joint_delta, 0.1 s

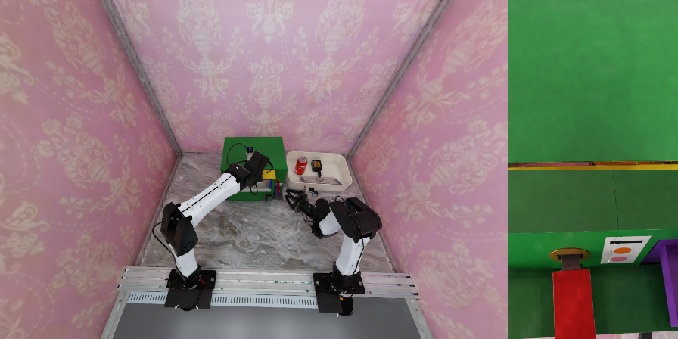R joints 15 110 23 85 -32 89, 366 -118 117, 69 72 -6, -5 -3 -100, 49. L joints -40 103 98 -47 -30 -32, 409 70 244, 73 3 -69, 4 -100 0, 50. Camera -100 40 889, 63 2 -78, 2 -100 0

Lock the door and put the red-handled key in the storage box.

R499512505545509524501 L497517510501483488488
